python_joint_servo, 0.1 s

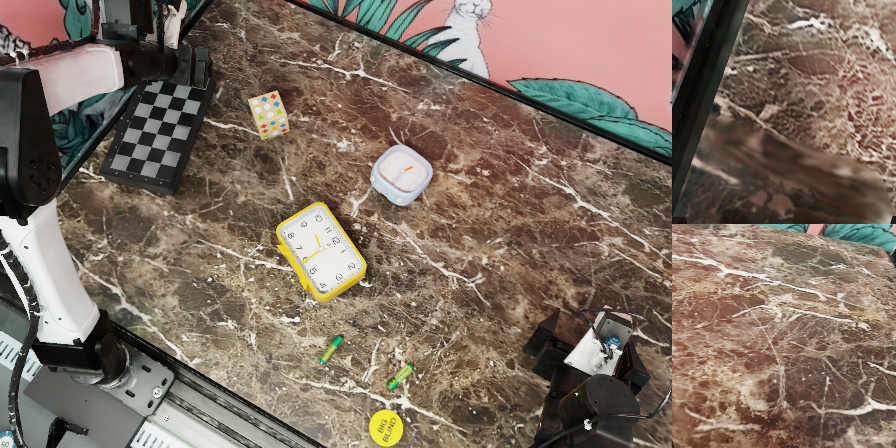R joints 5 88 17 46 12 -7, 369 -300 83, 91 -12 -41, -4 -98 20, 96. L joints 24 123 81 -9 5 7, 502 501 47, 61 16 -77, 25 -97 0, 90. Camera 134 -11 753, 29 15 -94, 47 -88 0
right.servo_j([0.091, 1.539, 0.304, 0.806, 0.216, -0.117])
right.gripper.move(0.096)
left.servo_j([0.410, 2.152, 1.421, -0.154, 0.087, 0.115])
left.gripper.move(0.090)

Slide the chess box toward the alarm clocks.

left.servo_j([0.402, 2.055, 1.194, -0.095, 0.105, 0.142])
left.gripper.move(0.089)
